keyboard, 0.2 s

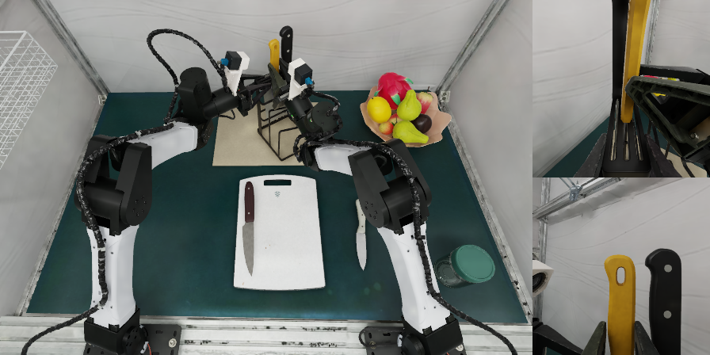R 10 463 579, -48 -47 74, 85 -5 52, 24. L -23 508 573, 86 0 52, 52 0 -86, 32. Camera 712, -3 87 50, 100 3 0

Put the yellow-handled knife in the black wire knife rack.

R> a1 r4 z13 L> x32
